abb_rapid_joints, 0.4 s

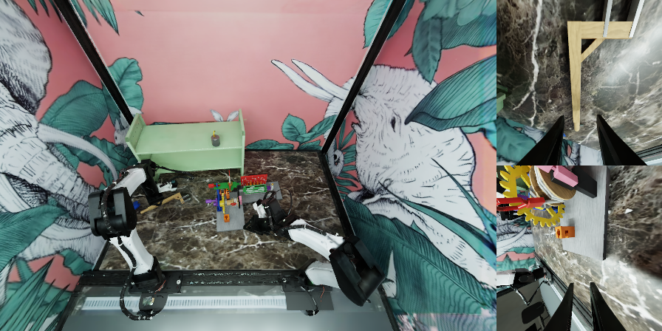R joints 34 74 32 -10 -31 47, 199 -63 74, 13 71 -69, 3 -70 -71, 20. L joints 11 109 80 -59 -5 68, 343 389 54, -1 8 -100, -83 -56 -4, 43. Camera -106 -46 891, 63 -2 -77, -1 -100 2
T_ROB_R: MoveAbsJ [34.2,74.3,31.9,-10.3,-30.9,46.6], vmax, fine, tool0;
T_ROB_R: g_MoveTo 20.0;
T_ROB_L: MoveAbsJ [11.5,109.5,79.7,-59.3,-5.3,68.2], vmax, fine, tool0;
T_ROB_L: g_MoveTo 43.2;

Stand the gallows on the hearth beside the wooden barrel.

T_ROB_R: MoveAbsJ [34.2,74.3,32.0,-10.7,-31.0,46.4], vmax, fine, tool0;
T_ROB_R: g_MoveTo 19.7;
T_ROB_L: MoveAbsJ [11.6,109.6,78.8,-60.3,-5.1,68.9], vmax, fine, tool0;
T_ROB_L: g_MoveTo 41.9;
